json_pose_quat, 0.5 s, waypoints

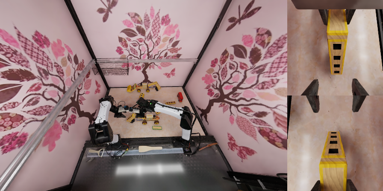R 212 131 157, 1 57 -82, 100 -1 1, 31. L 218 242 172, -1 -59 -80, -100 2 0, 43. Camera -140 80 871, 64 -3 -77, -4 -100 0
{"right": {"position": [0.212, 0.131, 0.157], "rotation": [0.206, -0.679, -0.672, -0.212], "gripper": 0.031}, "left": {"position": [0.218, 0.242, 0.172], "rotation": [0.221, 0.666, -0.678, 0.221], "gripper": 0.043}}

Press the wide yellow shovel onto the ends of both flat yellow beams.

{"right": {"position": [0.214, 0.128, 0.154], "rotation": [0.201, -0.681, -0.673, -0.207], "gripper": 0.064}, "left": {"position": [0.226, 0.242, 0.171], "rotation": [0.215, 0.679, -0.669, 0.212], "gripper": 0.088}}
